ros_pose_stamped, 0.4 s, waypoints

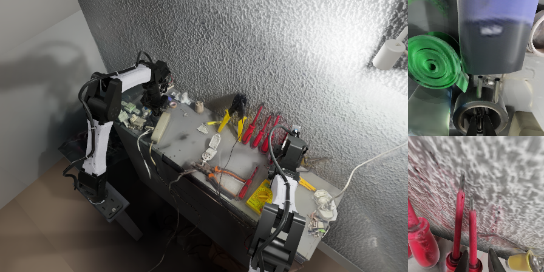R 578 -119 105, 80 27 -54, 35 -93 6, 17. L 404 420 29, -2 -1 -100, 38 -93 0, 5. Camera -19 -222 986, 41 35 -84, 66 -76 0
right_pose: {position: {x: 0.5785, y: -0.1194, z: 0.1047}, orientation: {x: -0.862, y: -0.171, z: -0.474, w: 0.062}}
right_gripper: {position: 0.0175}
left_pose: {position: {x: 0.4037, y: 0.4202, z: 0.0287}, orientation: {x: 0.981, y: 0.193, z: -0.011, w: 0.003}}
left_gripper: {position: 0.0049}

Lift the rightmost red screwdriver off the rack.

right_pose: {position: {x: 0.5917, y: -0.1138, z: 0.0952}, orientation: {x: -0.863, y: -0.172, z: -0.472, w: 0.062}}
right_gripper: {position: 0.0173}
left_pose: {position: {x: 0.4037, y: 0.4202, z: 0.0288}, orientation: {x: 0.981, y: 0.192, z: -0.011, w: 0.003}}
left_gripper: {position: 0.0000}
